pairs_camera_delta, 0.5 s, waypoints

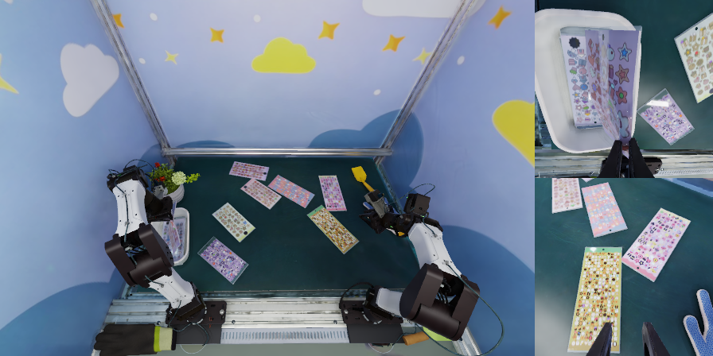R 379 143 848, -45 -5 89, 81 -44 38, 28. L -364 149 810, 16 57 81, 96 -28 1, 7. Camera 893, 1 -64 -77

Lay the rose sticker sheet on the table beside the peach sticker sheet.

R: position x=+0 y=+0 z=+0 rotation rx=+0.0 ry=+0.0 rz=+0.0 grip=-1 | L: position x=+117 y=-33 z=+33 rotation rx=+0.1 ry=-2.4 rz=-13.1 grip=-7
